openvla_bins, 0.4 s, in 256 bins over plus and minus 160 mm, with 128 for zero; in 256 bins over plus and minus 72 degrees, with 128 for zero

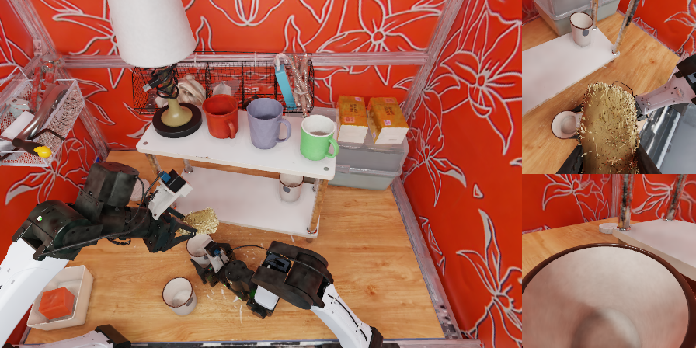R -173 238 901, -74 -41 53, 66 -58 48, 73. L -158 110 635, 67 18 72, 59 46 -66, 41. Camera 882, -1 -64 -76

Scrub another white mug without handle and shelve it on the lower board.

144 104 95 146 142 123 170 128 128 128 128 128 128 84
